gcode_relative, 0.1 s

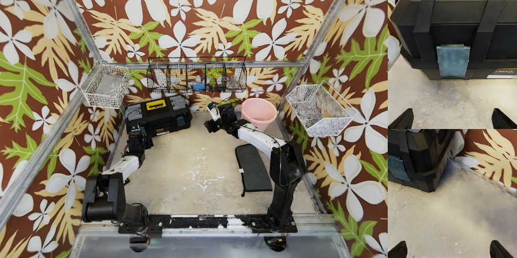R 489 -45 187, 68 39 -62, 55 -83 7, 79. L 407 359 134, 80 24 -55, 29 -96 0, 79. Camera -110 45 874, 62 1 -78, 0 -100 -2

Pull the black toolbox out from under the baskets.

T1 G91 G1 X-0.4 Y13.9 Z-3.8 A0.7 B-0.5 C-0.9 S79.0
T2 G91 G1 X0.2 Y-0.5 Z-0.5
